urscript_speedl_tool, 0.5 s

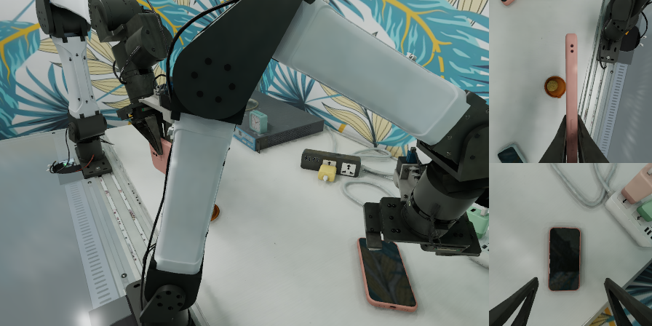R 254 344 362, 13 90 41, 98 -6 -18, 93. L -155 258 531, 28 92 -28, -72 1 -70, 12. Camera 432, 0 48 88, 100 0 0

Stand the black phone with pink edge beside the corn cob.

speedl(in_tool([0.001, -0.001, -0.001, 0.00, 0.00, 0.00]), a=5) # right
rq_move(1) # right
speedl(in_tool([0.001, 0.000, 0.000, 0.00, 0.00, 0.00]), a=5) # left
rq_move(255) # left
